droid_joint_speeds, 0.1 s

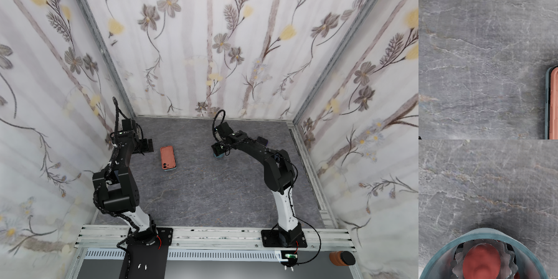R joints 33 128 105 -41 2 1, 451 -17 62, 37 21 -91, 52 -85 2, 73. L joints 16 97 76 -46 0 0, 384 409 129, 39 11 -92, 26 -96 0, 95. Camera -109 72 891, 60 -3 -80, 1 -100 4

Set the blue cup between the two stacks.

[0.00, 0.01, -0.11, 0.11, -0.01, -0.02, 0.31, 0.00, 0.00, 0.00, 0.00, 0.00, 0.00, 0.00]
